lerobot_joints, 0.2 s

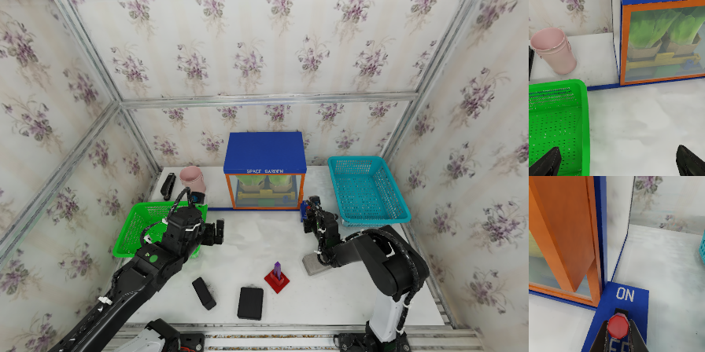R joints 22 111 37 51 10 0, 438 -163 72, 92 17 -35, 20 -98 6, 15. L joints -28 60 55 -34 -16 -13, 298 194 243, 79 -10 -60, -13 -99 -1, 96. Camera -60 -4 860, 66 2 -75, 0 -100 -3
{"right_j1.pos": 21.9, "right_j2.pos": 110.5, "right_j3.pos": 37.2, "right_j4.pos": 51.1, "right_j5.pos": 9.8, "right_j6.pos": 0.2, "right_grip.pos": 16, "left_j1.pos": -28.3, "left_j2.pos": 60.2, "left_j3.pos": 54.6, "left_j4.pos": -33.9, "left_j5.pos": -16.0, "left_j6.pos": -12.5, "left_grip.pos": 100}

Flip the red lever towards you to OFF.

{"right_j1.pos": 22.6, "right_j2.pos": 108.1, "right_j3.pos": 34.8, "right_j4.pos": 50.2, "right_j5.pos": 9.8, "right_j6.pos": 3.7, "right_grip.pos": 12, "left_j1.pos": -28.3, "left_j2.pos": 60.2, "left_j3.pos": 54.6, "left_j4.pos": -33.9, "left_j5.pos": -16.0, "left_j6.pos": -12.5, "left_grip.pos": 100}
